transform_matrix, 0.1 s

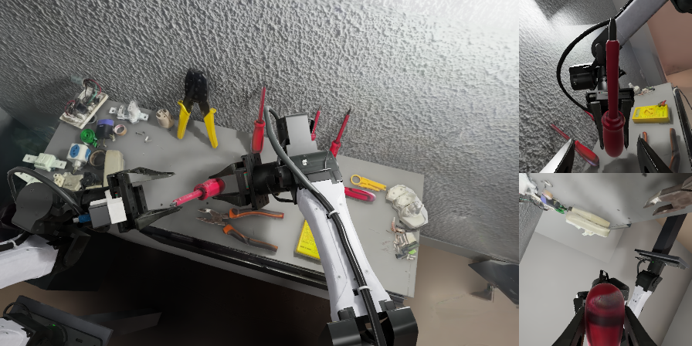R 379 70 161, -30 86 -40, -78 -46 -41, 33. L 327 128 223, 42 -90 10, -77 -42 -48, 55. Camera 216 -70 750, 34 11 -93, 31 -95 0
right matrix: 0.544 -0.784 -0.297 0.379 -0.195 -0.463 0.865 0.070 -0.816 -0.413 -0.405 0.161; gripper: 0.033
left matrix: -0.471 -0.774 0.423 0.327 -0.127 -0.415 -0.901 0.128 0.873 -0.479 0.097 0.223; gripper: 0.055

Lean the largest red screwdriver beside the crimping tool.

right matrix: 0.557 -0.772 -0.306 0.373 -0.147 -0.454 0.879 0.074 -0.818 -0.444 -0.366 0.189; gripper: 0.000
left matrix: -0.467 -0.780 0.416 0.325 -0.123 -0.409 -0.904 0.125 0.876 -0.474 0.095 0.222
